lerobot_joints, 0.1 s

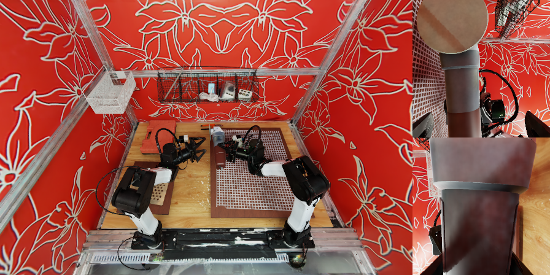R joints 24 107 50 52 -46 90, 381 -4 174, 34 94 -7, -7 -5 -100, 54. L joints -15 96 39 56 44 -91, 382 82 200, 52 -86 -1, 2 0 100, 94. Camera -136 63 872, 65 1 -76, 0 -100 -1
{"right_j1.pos": 24.3, "right_j2.pos": 106.6, "right_j3.pos": 49.7, "right_j4.pos": 51.8, "right_j5.pos": -46.2, "right_j6.pos": 89.5, "right_grip.pos": 57, "left_j1.pos": -15.3, "left_j2.pos": 95.8, "left_j3.pos": 38.8, "left_j4.pos": 56.2, "left_j5.pos": 44.2, "left_j6.pos": -90.7, "left_grip.pos": 97}

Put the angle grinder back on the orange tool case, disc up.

{"right_j1.pos": 24.4, "right_j2.pos": 106.6, "right_j3.pos": 49.3, "right_j4.pos": 62.1, "right_j5.pos": -49.1, "right_j6.pos": 88.0, "right_grip.pos": 14, "left_j1.pos": -15.3, "left_j2.pos": 95.8, "left_j3.pos": 38.8, "left_j4.pos": 56.2, "left_j5.pos": 44.2, "left_j6.pos": -90.7, "left_grip.pos": 98}
